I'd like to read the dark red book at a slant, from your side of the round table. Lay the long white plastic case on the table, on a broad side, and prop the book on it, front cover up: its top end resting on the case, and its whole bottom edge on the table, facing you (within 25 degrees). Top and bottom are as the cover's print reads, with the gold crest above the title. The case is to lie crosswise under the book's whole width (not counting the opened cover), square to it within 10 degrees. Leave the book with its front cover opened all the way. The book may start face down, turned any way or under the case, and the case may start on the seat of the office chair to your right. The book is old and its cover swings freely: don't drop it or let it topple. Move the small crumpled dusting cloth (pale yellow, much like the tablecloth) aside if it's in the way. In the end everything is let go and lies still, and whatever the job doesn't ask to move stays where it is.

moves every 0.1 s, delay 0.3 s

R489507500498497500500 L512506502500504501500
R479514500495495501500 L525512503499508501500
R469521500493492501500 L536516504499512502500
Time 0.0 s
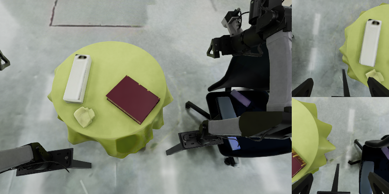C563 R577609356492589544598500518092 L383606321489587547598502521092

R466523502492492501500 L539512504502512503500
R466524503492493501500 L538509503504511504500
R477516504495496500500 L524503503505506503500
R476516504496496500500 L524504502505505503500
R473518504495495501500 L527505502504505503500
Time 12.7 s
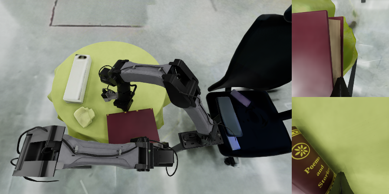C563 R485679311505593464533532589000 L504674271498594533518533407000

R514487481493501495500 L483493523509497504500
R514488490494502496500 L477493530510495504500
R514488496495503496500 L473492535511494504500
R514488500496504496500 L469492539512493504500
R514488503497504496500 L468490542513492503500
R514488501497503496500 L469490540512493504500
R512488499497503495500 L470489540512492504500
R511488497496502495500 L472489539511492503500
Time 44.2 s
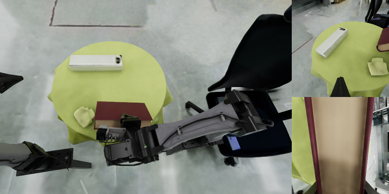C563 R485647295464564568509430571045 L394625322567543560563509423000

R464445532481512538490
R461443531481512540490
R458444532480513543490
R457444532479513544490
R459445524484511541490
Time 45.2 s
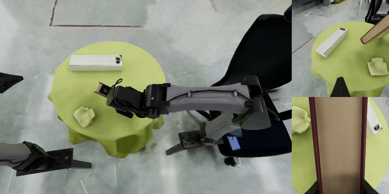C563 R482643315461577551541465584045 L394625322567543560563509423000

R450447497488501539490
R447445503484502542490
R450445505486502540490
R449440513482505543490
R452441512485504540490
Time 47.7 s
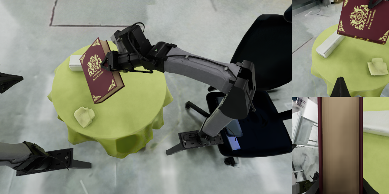C563 R463626344424561523565566538045 L394625322567543560563509423000

R468445512501496532490
R470447510503496529490
R471446509504495529490
R472445509505495529490
R472444510504495530490
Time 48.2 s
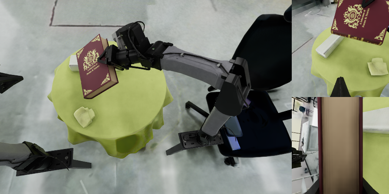C563 R460625348419555522559577524045 L394625322567543560563509423000

R473443509506495529490
R475443507508494528490
R476443504510493526490
R477443502511493525490
R477444501511493524490
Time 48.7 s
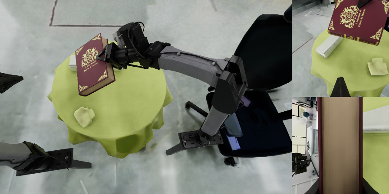C563 R458626351417552522555582515045 L394625322567543560563509423000

R478445501511493524490
R478446501511493523490
R480449502511494522490
R483453504511495520490
R486459505511497517490
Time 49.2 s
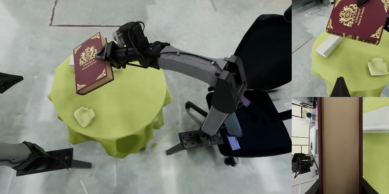C563 R457624351415548521551584515045 L394625322567543560563509423000

R489465506510499514490
R492471508509501512490
R494476508508501510490
R495480507507501509490
R496484505506501507490
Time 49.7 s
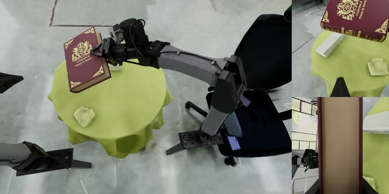C563 R453617350409539517542589520045 L394625322567543560563509423000

R497488504505501505490
R498491503504501504490
R498492503503501504490
R498492503503501504490
R500504504504504504490
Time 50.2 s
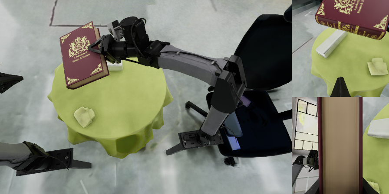C563 R452614351408533519537590523045 L394625322567543560563509423000

R501517505505507505490
R503532506506510506490
R506541507506513505490
R504528506505511506490
R501520505507511508490
R498516505509511511490
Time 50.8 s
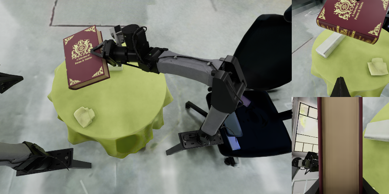C563 R453619352408531523536590524045 L394625322567543560563509423000

R498507503509509511490
R498511503507508510490
R499512503506506508490
R500511502506506508490
R500510501505505507490
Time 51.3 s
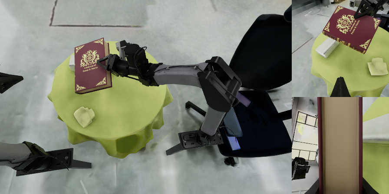C563 R455637354411531534540589522045 L394625322567543560563509423000

R500507500505504507490
R499503499504504507490
R499500498504503507490
R500499498504503506490
R500499497504503506490
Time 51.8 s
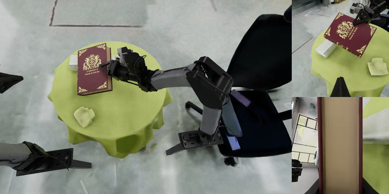C563 R456646355412529538539589523045 L394625322567543560563509423000

R501501497503503505490
R501503497503503505490
R501502497503503504490
R501500497503503504490
R501497497503502504490
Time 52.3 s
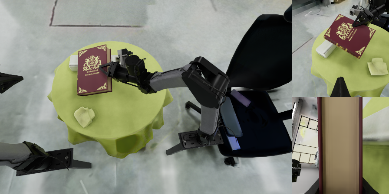C563 R455647355412527538537590524045 L394625322567543560563509423000

R501495497503502505490
R501495497503502505490
R501496497503502504490
R501496498502502504490
R500492500503502504490
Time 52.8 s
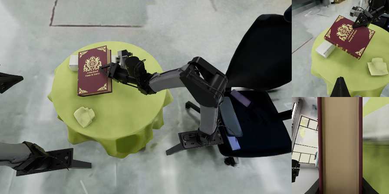C563 R455649355412526539537590524045 L394625322567543560563509423000

R499487502503502505490
R498484503504501506490
R498483504504501506490
R498483503504500506490
R498483503504500506490
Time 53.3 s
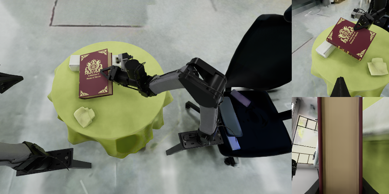C563 R456652354412528539539589522045 L394625322567543560563509423000

R497483502504500506490
R497489503504501506490
R497495503504501506490
R497495503504501506490
R497498502504501506490
R497499502504501506490
R497499502504502506490
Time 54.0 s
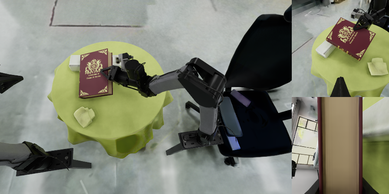C563 R456653354413528540539589522045 L394625322567543560563509423000

R498499501504502505490
R499500501503502504490
R499503501503502504490
R499505502503502504490
R499506502502502503490
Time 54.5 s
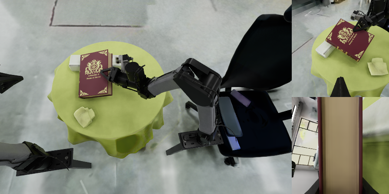C563 R456655354413526541537590523045 L394625322567543560563509423000

R500505501502502502490
R501505501
R501504501
R501504501
R501504501
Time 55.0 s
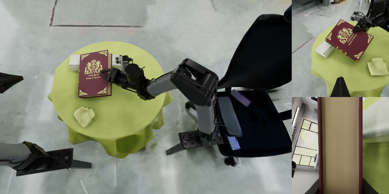C563 R455655355412523543536590524045 L394625322567543560563509423000

R501504501
R501503501
R501503501
R501502502
R502502502
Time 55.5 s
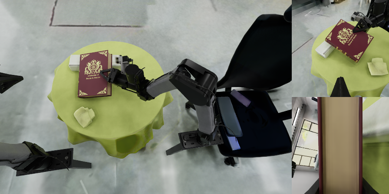C563 R455656355413522543535590525045 L394625322567543560563509423000

R501502501
R501501501
R501501502
R501501502
R501503501500500500514
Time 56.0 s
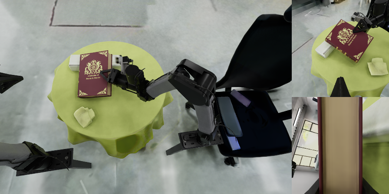C563 R455656354412521543534590525045 L394625322567543560563509423000

R501504501500500500511
R501505501500500500523
R502510500499500497513
R502516500497497495513
R502519501496494494506
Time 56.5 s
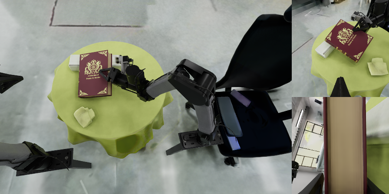C563 R455654355412518544532591526059 L394625322567543560563509423000

R501522498495490493500
R501524496494487492500
R500524495493484492500
R499525493492483491500
R499527492491482490500
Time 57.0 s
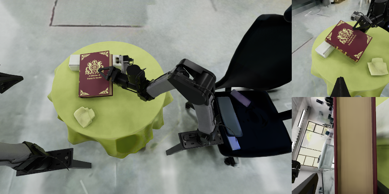C563 R455654355411517542530592526075 L394625322567543560563509423000

R499529491491481489500
R500531489491481489500
R500533488491481488500
R501534488492481488500
R501535488492482488500
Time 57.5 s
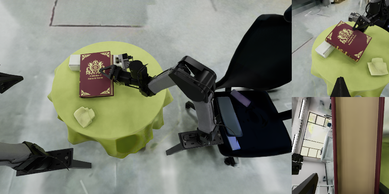C563 R455656356406519529526593526076 L394625322567543560563509423000

R501535489493483489500
R501534490494485490500
R501534490494488490500
R501533490495491490500
R501532489495493490500
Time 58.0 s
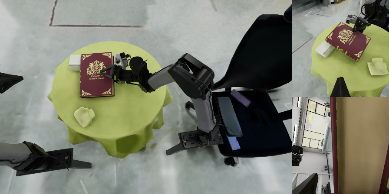C563 R455659355403521515524593527076 L394625322567543560563509423000

R501530489495493491500
R502530489494494491500
R503530490494494491500
R503528490494494491500
R503526490494494491500
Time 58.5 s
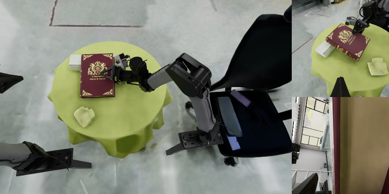C563 R455662355403522513525593529076 L394625322567543560563509423000

R503526490494494491500
R503526490494494491500
R503526490494494491500
R502525489494494491500
R502522489494494492500
R503519491494496492500
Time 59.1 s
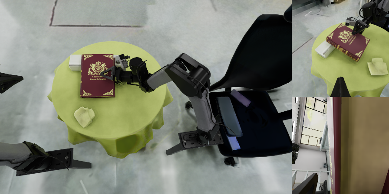C563 R455663355403523512525592529076 L394625322567543560563509423000

R503516492494497493500
R503515493494498494500
R503515494494499494500
R503514495494500495500
R503514497495501495500
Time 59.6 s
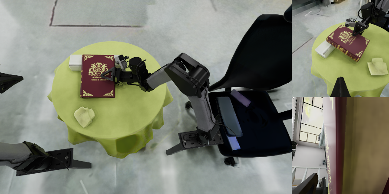C563 R455665355404525508526592529076 L394625322567543560563509423000

R503512498496502496500
R503509499497502497500
R502507500498502497500
R502507500498502497500
R502507500498502497500
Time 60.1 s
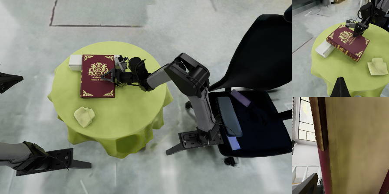C563 R455667353404527505528592527076 L394625322567543560563509423000

R502507499498502497500
R502507499498501498500
R514505499498501498500 L510503508498500500500
R526503500498501498500 L520506516
R534502500498501498500 L529508524497500500500
R536500503 L531506529499499502500
R535498506 L528504533499497503500
R526497504 L515502527501495503500
R525495503 L513501529501495503500
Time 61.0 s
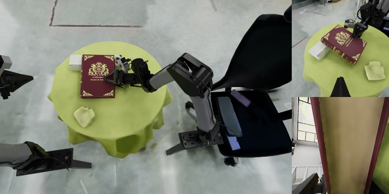C563 R460668352405529506530592525075 L402628325570545556561503421000

R526494502502498501500 L516501532502495503500
R530493502502498501500 L525502534502497503500
R523492503503498501500 L525500534503496503500
R514492502503498502500 L518497532504495503500
R508491501504498502500 L509494528505495503500
